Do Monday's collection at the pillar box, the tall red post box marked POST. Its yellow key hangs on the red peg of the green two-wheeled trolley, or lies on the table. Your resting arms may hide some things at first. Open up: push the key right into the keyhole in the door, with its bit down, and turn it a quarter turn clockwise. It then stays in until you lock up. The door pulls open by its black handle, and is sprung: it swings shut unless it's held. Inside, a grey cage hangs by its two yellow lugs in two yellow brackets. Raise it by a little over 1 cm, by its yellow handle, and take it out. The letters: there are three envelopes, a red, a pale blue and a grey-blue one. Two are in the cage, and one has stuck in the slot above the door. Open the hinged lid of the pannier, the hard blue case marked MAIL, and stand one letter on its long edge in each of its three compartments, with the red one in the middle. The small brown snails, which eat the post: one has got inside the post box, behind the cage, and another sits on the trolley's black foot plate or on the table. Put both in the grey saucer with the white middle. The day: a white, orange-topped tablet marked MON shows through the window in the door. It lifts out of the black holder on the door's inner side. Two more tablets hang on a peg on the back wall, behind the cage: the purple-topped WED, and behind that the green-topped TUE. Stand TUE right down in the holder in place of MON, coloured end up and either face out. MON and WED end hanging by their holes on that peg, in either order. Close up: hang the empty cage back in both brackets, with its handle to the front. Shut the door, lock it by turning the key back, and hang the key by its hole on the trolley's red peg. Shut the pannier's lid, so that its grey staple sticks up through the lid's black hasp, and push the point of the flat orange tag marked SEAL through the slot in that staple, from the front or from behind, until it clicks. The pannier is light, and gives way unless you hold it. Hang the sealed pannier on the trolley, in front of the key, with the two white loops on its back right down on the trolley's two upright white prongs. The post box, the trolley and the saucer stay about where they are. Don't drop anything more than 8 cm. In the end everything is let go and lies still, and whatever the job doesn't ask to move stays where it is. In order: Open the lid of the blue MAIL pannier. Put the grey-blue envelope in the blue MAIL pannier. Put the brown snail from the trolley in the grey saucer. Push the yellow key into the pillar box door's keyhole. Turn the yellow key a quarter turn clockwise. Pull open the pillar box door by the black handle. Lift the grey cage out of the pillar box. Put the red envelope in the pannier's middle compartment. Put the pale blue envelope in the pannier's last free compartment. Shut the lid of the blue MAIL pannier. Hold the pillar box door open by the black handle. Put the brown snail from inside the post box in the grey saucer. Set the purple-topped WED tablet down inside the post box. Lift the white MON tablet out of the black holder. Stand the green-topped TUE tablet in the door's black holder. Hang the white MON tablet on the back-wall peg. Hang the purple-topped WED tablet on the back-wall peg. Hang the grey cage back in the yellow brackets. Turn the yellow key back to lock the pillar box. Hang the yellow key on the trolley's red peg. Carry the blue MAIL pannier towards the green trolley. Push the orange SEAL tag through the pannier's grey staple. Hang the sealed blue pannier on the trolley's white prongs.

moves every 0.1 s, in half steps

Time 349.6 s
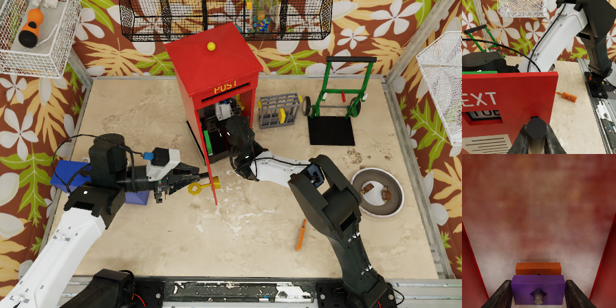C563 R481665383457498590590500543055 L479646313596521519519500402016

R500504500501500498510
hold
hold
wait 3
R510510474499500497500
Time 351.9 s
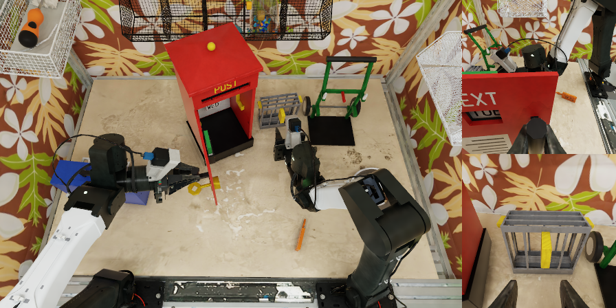C563 R537686368483522596598497518041 L479646313596521519519500402016

R513502492
R502500488
R502500488
R502498488
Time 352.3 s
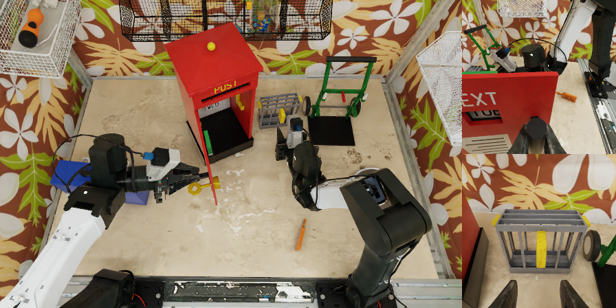C563 R537686368483522596598498518041 L479646313596521519519500402016

R502498488
R502498488
R504498489
R502498488
R501496490
R501492492
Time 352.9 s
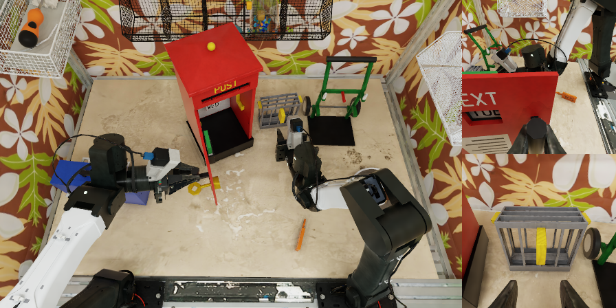C563 R537687368483523596598498518041 L479646313596521519519500402016

R501492492
R501492492
R500490494
R502490494
R502490494
R502490494
R499488496
R499488496
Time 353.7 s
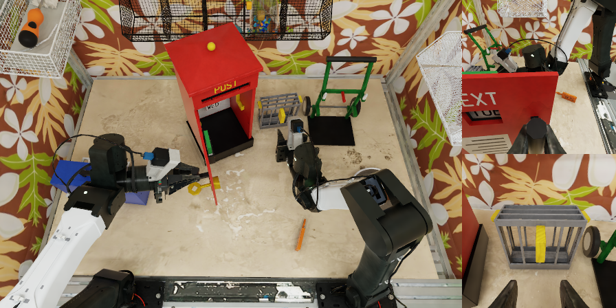C563 R538687367483524596598498518041 L479646313596521519519500402016

R499488496
R499494496
R499494496
R501494498
R501494498
R501494498
R498498520
R496502539
R496502545
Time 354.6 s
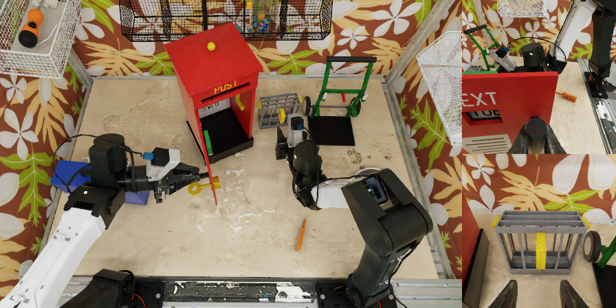C563 R537685370483522596598499518041 L479646313596521519519500402016

R496512547
R496522539
R495522536
R495518528
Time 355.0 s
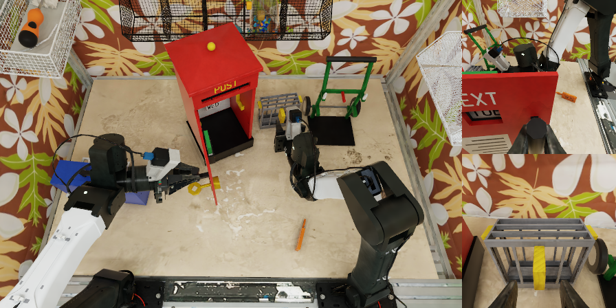C563 R537686375483522596598499518041 L479646313596521519519500402016

R497516524
R497516524
R498516525
R498518525
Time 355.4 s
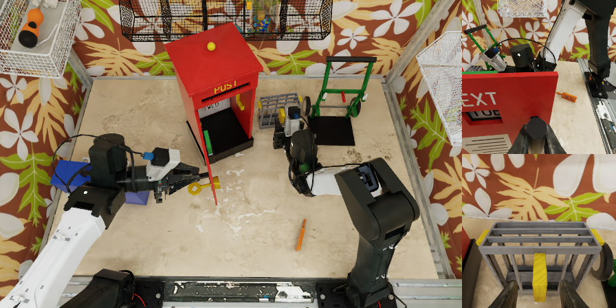C563 R536687378483522596598499518041 L479646313596521519519500402016

R498518525
R497518522
R499516516
R499514510
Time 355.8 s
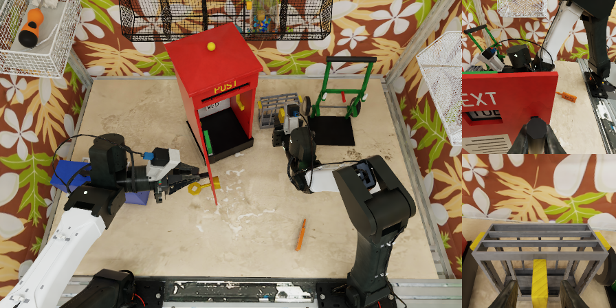C563 R536687380483522596598499518041 L479646313596521519519500402016

R499514508
R501512509
R501512509
R499512508
R499512508
R499512508
R499512508
R499512508
R502510507
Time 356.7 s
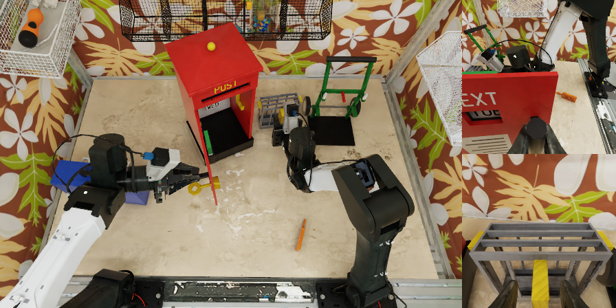C563 R536688381483523596598499518041 L479646313596521519519500402016

R503506503
hold
hold
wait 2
R499500502501502498492
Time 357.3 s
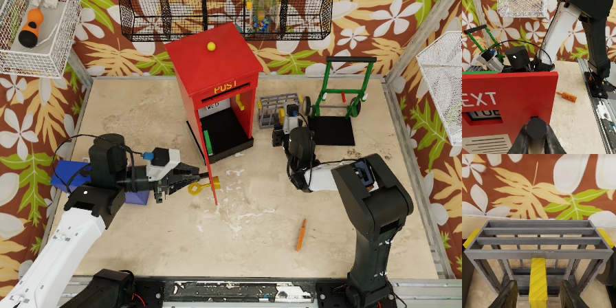C563 R536689381483523596598499518040 L479646313596521519519500402016

R499500502501502498492
R500500500501502498484
R498502499501500498484
R498502499500500500484
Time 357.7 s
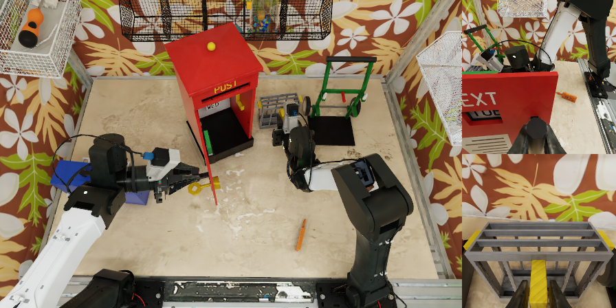C563 R536689381483523596598499518018 L479646313596521519519500402016

R498502499500500500487
R498502499500500500489
R498502499500500500492
R498502499500500500495
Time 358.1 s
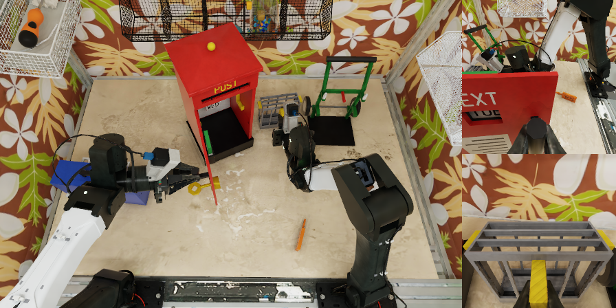C563 R536689381483523596598499518012 L479646313596521519519500402016

R498502499500500500495
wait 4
R501480492
R502456486
R508440469
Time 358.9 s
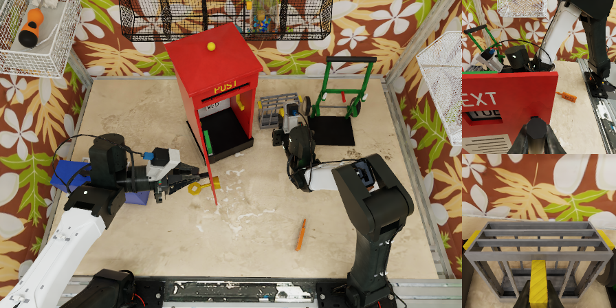C563 R536688381483524596598499518012 L479646313596521519519500402016

R515426454
R525424428504498501490
R532424412508496502490
R539434397510494503490
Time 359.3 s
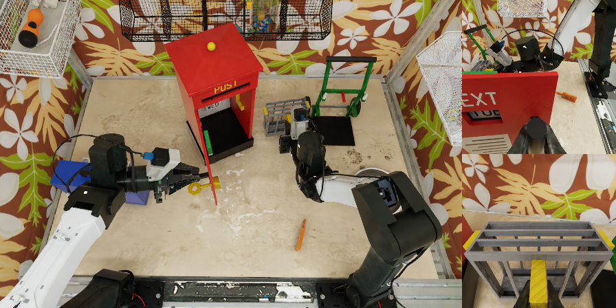C563 R540683369483528595598498518012 L479646313596521519519500402016

R540440393510492503490
R513442395511484504490
R490444400511480504490
R432448409511470504490
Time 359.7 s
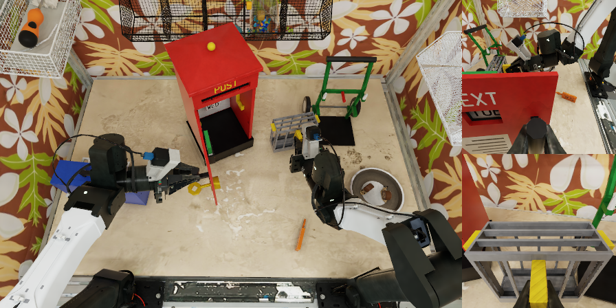C563 R543678353478527594597498524012 L479646313596521519519500402016

R383456412510462503490
R351462413508458502490
R354468411506460502490
R367462422507466504490
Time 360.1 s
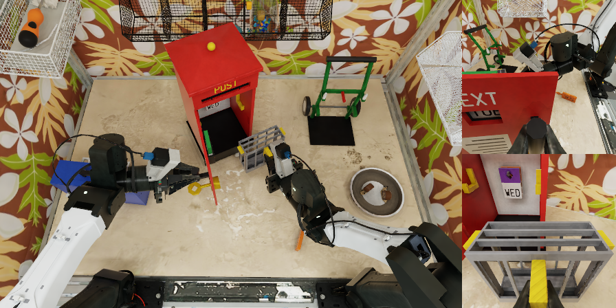C563 R519677338454528584588498548012 L479646313596521519519500402016

R372450434508470507490
R408444485510484507490
R442452525510496507490
R468464555508504507490
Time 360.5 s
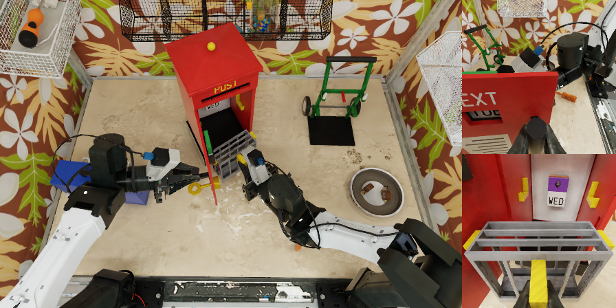C563 R502674334444527578581498559012 L479646313596521519519500402016

R474468563506504506490
R484464545508502507490
R490460524508500507490
R496462507508498507490
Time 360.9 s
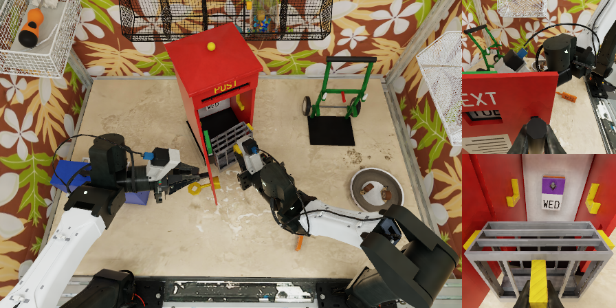C563 R500675340446528580582498557012 L479646313596521519519500402016

R497464503508498507490
R496462505508498507490
R496460505508498507490
R496460505508498507490
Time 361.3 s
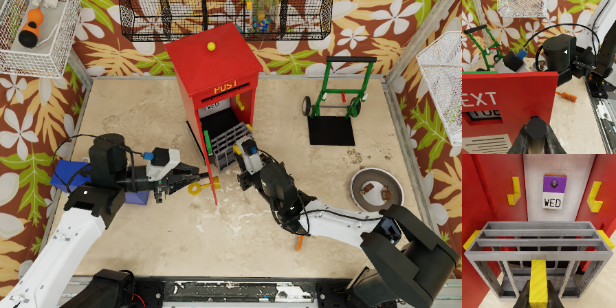C563 R500675340446529579582497557012 L479646313596521519519500402016

R496460505510500509490
R498458506510500509490
R498458506510500509490
R498458506510500509490
R498458506510500509490
R498458506510500509490
R498458506510500509490
R498458506510500509490
R498460506510500509490
R496460505510500509490
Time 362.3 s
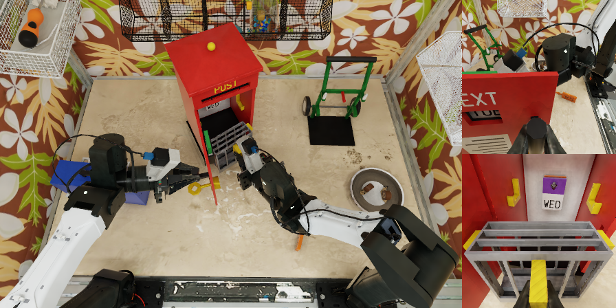C563 R500675341446528579582498557012 L479646313596521519519500402016

R497464503508500507490
R497470501506498506490
R500472500506498506490
R500474500506500506490
